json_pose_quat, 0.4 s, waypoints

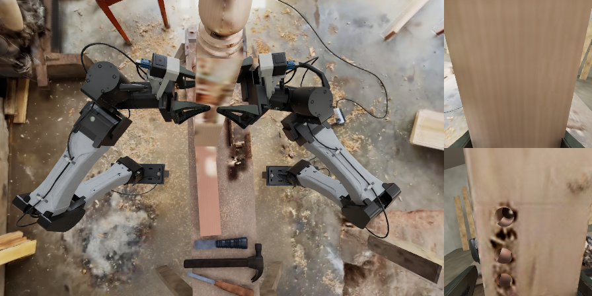R 175 -8 410, 0 95 30, 97 7 -22, 91. L 174 28 384, 4 -100 1, -98 -4 20, 64. Camera 4 1 860, 11 -3 -99, 2 -100 3
{"right": {"position": [0.175, -0.008, 0.410], "rotation": [0.632, -0.463, -0.368, -0.501], "gripper": 0.091}, "left": {"position": [0.174, 0.028, 0.384], "rotation": [0.540, 0.554, -0.433, 0.462], "gripper": 0.064}}

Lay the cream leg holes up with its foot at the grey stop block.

{"right": {"position": [0.183, -0.004, 0.410], "rotation": [0.625, -0.465, -0.365, -0.510]}, "left": {"gripper": 0.038}}
